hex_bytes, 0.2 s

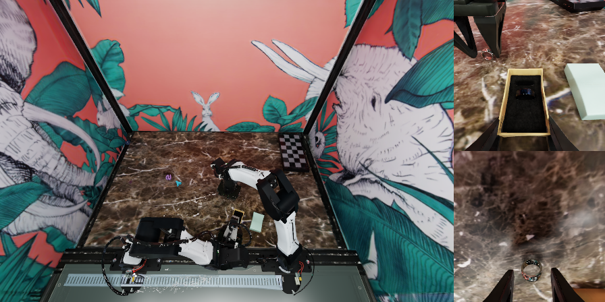R 16 851 404, -1 100 -4, 94 0 -34, 37. L 44 855 270, 30 42 85, 94 0 -33, 46. Camera 874, 1 77 64, 100 -1 0

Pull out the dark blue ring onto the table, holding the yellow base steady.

7FC7FF7A780080080099B8027FF80480080080091D
